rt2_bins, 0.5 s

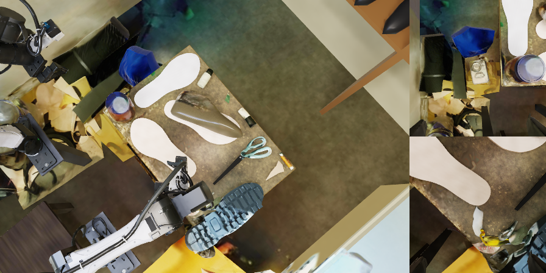R 326 -234 191, 26 26 -93, 72 -70 0, 92. L 276 270 299, 46 0 -89, -3 -100 -1, 92. Camera 363 -300 1165, 12 14 -98, 77 -63 0

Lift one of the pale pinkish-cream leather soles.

0 146 143 95 125 132 198 0 128 128 128 128 128 128 0
